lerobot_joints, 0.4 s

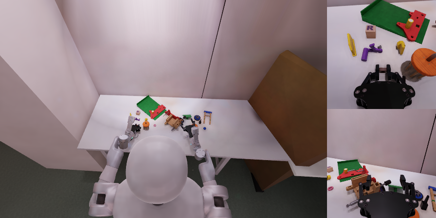R joints 0 17 -13 -98 13 -4 3, 558 -166 130, 95 29 13, 28 -96 6, 69. L joints -12 25 15 -95 -30 40 5, 583 228 18, 85 -16 -50, -19 -98 0, 17. Camera -122 -31 1109, 63 4 -78, 4 -100 -1
{"right_j1.pos": -0.4, "right_j2.pos": 16.9, "right_j3.pos": -12.8, "right_j4.pos": -98.0, "right_j5.pos": 12.5, "right_j6.pos": -3.7, "right_j7.pos": 2.7, "right_grip.pos": 100, "left_j1.pos": -11.6, "left_j2.pos": 25.1, "left_j3.pos": 14.6, "left_j4.pos": -95.1, "left_j5.pos": -29.7, "left_j6.pos": 40.0, "left_j7.pos": 5.2, "left_grip.pos": 25}

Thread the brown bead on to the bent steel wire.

{"right_j1.pos": -0.4, "right_j2.pos": 16.9, "right_j3.pos": -12.8, "right_j4.pos": -98.0, "right_j5.pos": 12.5, "right_j6.pos": -3.7, "right_j7.pos": 2.7, "right_grip.pos": 100, "left_j1.pos": -13.2, "left_j2.pos": 25.5, "left_j3.pos": 13.2, "left_j4.pos": -99.9, "left_j5.pos": -31.4, "left_j6.pos": 46.5, "left_j7.pos": 5.9, "left_grip.pos": 6}
